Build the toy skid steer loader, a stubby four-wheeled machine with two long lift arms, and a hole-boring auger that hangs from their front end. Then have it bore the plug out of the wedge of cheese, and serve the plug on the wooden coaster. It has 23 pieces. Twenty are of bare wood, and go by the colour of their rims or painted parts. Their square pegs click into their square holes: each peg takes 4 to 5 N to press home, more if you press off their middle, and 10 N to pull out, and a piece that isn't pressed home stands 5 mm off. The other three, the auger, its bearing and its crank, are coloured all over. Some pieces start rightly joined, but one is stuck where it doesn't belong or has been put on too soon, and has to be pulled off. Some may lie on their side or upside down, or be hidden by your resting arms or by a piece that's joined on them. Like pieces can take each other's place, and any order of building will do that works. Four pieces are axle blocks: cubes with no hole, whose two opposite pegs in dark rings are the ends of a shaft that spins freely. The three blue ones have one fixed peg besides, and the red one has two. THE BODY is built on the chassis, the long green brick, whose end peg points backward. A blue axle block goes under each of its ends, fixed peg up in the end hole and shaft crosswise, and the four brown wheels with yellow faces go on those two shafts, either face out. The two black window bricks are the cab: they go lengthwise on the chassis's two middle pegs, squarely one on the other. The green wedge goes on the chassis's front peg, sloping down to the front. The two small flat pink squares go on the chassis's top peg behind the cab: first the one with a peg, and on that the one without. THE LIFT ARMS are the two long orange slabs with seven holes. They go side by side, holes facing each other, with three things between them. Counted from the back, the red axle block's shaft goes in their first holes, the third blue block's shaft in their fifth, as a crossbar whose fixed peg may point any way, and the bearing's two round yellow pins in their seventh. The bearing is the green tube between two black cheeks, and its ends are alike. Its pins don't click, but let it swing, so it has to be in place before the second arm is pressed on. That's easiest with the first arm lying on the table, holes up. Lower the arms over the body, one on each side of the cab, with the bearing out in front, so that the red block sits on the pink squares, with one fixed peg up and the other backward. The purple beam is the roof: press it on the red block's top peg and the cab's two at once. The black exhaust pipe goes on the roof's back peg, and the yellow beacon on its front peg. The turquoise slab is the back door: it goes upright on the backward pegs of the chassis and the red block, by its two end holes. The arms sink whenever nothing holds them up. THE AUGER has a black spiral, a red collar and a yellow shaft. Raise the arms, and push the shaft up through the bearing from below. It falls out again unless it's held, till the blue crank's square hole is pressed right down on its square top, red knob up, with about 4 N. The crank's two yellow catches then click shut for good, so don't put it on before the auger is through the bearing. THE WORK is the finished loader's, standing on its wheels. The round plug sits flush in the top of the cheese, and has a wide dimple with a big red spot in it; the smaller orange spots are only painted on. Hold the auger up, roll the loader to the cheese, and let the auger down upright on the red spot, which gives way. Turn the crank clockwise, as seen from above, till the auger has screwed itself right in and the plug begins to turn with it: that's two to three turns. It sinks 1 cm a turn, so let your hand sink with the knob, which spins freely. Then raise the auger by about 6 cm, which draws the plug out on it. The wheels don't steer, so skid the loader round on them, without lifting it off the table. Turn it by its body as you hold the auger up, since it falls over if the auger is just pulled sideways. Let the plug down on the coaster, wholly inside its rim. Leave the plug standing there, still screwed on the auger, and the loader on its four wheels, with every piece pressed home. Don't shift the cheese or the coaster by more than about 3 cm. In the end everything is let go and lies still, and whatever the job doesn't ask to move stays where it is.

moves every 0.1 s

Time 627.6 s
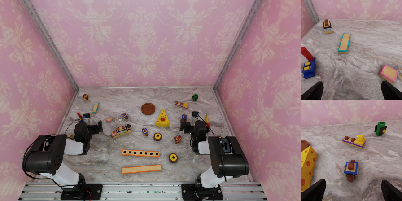C550 R561700378493540592600508504093 L405703379493540591600501507093

R487499499494504504500 L503488499499508501500
R474497498488507507500 L507476497498516502500
R463493498484510510460 L514464495497524503460
R463486501484514512460 L522457496498528503460
R469491498481517512479 L533465494496532503479
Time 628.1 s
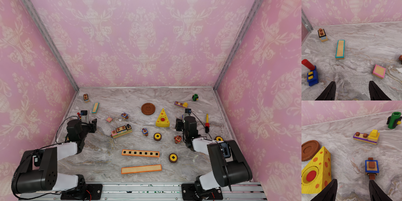C550 R547698378492551586599516499053 L407692377508541591599503490053

R471500493477518512500 L539477487493533503500
R472502489476519512500 L542486482492533503500
R471501489476519512500 L543486480493532503500
R470504488475518512500 L543485480495532503500
R470508487474518511500 L544485480496532503500
